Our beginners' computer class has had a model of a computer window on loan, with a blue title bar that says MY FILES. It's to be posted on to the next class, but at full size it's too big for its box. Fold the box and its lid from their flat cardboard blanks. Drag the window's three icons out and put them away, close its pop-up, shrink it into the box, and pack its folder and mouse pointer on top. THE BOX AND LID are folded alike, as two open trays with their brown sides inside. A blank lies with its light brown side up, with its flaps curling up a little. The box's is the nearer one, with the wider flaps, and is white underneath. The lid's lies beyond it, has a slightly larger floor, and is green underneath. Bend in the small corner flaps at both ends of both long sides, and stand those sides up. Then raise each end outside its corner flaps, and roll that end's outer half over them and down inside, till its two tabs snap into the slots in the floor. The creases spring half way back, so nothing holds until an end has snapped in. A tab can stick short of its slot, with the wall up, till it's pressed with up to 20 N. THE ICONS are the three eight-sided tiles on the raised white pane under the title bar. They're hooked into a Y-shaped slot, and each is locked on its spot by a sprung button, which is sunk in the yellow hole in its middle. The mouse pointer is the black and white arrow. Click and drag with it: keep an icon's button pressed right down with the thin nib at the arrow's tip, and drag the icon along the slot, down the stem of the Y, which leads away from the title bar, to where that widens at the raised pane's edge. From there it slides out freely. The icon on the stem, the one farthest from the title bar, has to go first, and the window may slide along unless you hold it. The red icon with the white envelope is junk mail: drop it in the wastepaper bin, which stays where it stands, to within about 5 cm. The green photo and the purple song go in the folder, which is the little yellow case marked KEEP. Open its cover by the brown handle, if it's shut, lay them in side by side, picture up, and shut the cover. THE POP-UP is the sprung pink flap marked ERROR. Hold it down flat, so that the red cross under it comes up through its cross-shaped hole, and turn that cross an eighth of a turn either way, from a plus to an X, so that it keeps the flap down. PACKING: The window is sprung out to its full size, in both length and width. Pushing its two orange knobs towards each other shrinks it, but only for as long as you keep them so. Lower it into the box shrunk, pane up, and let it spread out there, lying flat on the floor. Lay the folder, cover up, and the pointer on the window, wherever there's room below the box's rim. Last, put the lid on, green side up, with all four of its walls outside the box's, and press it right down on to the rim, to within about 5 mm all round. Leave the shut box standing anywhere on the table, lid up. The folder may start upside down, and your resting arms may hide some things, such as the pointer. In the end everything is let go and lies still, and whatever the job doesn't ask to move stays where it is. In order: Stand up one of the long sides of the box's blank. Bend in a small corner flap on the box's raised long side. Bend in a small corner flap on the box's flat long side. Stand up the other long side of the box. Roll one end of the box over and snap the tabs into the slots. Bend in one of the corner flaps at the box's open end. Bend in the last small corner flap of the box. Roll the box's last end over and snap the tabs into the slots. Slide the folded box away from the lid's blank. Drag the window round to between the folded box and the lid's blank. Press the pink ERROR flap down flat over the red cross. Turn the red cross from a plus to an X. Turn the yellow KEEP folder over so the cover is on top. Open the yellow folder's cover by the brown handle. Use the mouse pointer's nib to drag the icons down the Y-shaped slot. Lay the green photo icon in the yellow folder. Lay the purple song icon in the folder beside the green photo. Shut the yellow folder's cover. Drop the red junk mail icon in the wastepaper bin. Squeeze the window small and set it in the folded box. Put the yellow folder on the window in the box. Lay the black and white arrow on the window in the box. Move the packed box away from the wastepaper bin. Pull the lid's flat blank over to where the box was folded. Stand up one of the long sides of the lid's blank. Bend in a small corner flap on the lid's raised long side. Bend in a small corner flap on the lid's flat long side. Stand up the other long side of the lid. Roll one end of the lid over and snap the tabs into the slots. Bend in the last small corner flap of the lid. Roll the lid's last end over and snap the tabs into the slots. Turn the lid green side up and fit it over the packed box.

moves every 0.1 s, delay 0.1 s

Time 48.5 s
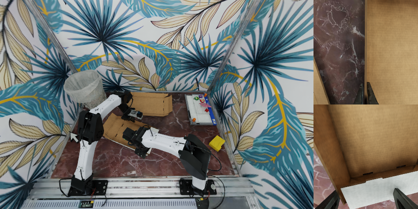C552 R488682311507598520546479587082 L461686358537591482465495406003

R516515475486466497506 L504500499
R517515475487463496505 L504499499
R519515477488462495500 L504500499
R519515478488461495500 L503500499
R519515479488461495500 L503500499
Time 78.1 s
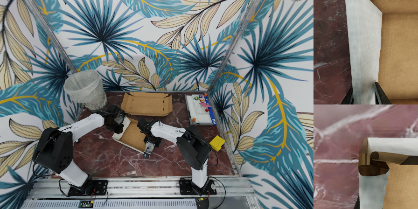C552 R496694320501600500408501540008 L438689343511598517591497460027

L499513509503499503500
L499512509503499502493
L499511509502499501494
L499511509501499501491
L499511509501500500493
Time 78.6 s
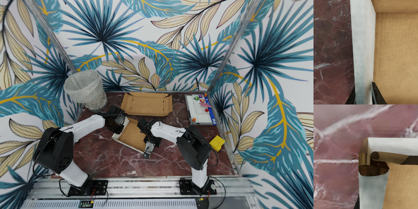C552 R496694320501600500408500540008 L437690343507598520592501460018

L499511509501500500491
L499512509501500499494
L499512509500500499488
L499512509500500499489
L500512508500500499492
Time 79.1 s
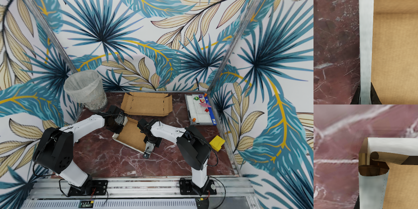C552 R496694320501600500408501540008 L436690344506598520592502461009

L500512508500500499492
L500512508500500499492
L500512508
L500512508
L501512508
L501512508
L501512508
L501512508
L501512508
L501512508
L501512508
L501512508
L501512508
L501512508
R500500500500500500514 L501512508
R500500500500500500508 L501512508
R500500500500500500505 L501512508
R503500497 L501512507
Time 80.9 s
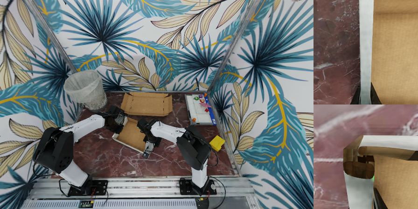C552 R495694321500600502408499540017 L436691344506598520592502461009

R502500497 L501511507
R502500497 L501511507
R502500497 L501511507
R502500497499500499515 L501511507
R502500496498500499515 L501511507
R502500497498500499508 L501511507
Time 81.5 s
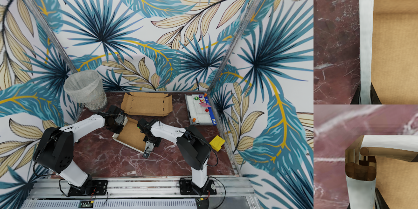C552 R495694321500600502408499540025 L436691344506598520592502461009

R502500497 L501511507
R502501496 L501511507
R503502495 L501511507
R504479495 L501511507
R504457495 L501511507
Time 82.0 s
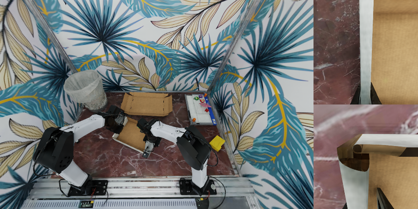C552 R495693321500600502408499540030 L436691344506598520592502461009

R504437495 L501511507
R508427492 L501511507
R529438501497509500500 L501506501
R550454510495517502500 L500500496501499499492
R569470515491524501500 L499495491501498499492
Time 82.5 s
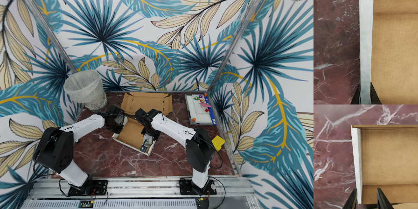C552 R495672325497600504410495543030 L436691344507598520592501461009

R572477516490527501500 L498490486500497500492
R564478514490525503500 L499490475500494500492
R558474514491525506500 L500488468501491500492
R556471515492525507500 L501488463503488499492
R556471515492525507500 L500489463504486500492
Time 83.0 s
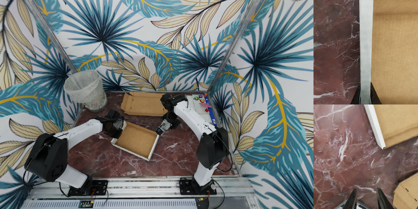C552 R524663339494600500433496574030 L436690333506598517593500464009

R554485515491524508500 L500492463504485500492
R552501516489523508500 L500493463504484500492
R551516519488522509507 L500493463504483500492
R549520523489521510507 L499493463504482500492
R548518526492521511508 L500494463504481500492
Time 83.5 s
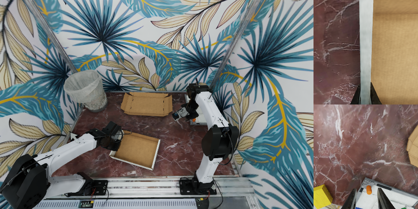C552 R550659351486599501465494593034 L437689313505598518597500476009

R547516528494521512500 L499495462504481500492
R546515528494522512506 L499495463504481501492
R545516528493522513500 L498495464504480501492
R527524516493516511500 L498496473503481501492
R509531502493510509500 L497496480503482501492
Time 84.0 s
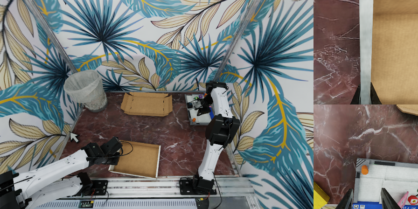C552 R575664367478597506494493600043 L439689295502598518599500488009

R494536491492505507500 L496496493504485501492
R488538495495502506500 L496496501505489500492
R490525499498502505500 L496496507505492500492
R491513500500501504500 L497495508505495500492
R491504500500501504500 L499495509505496500492
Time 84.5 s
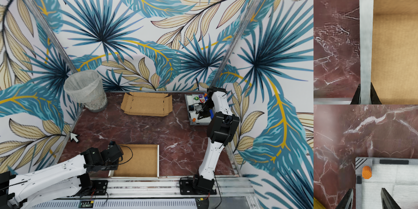C552 R578677367474597502500498600043 L438689289500598518600500500009

R490503497499501504500 L499495509505497500492
R490502494498501504500 L499498509505497500492
R490502493497501504500 L499501509505498500492
R490500493497501504500 L500504510506498500492
R490500493497501504500 L501504510506498500492
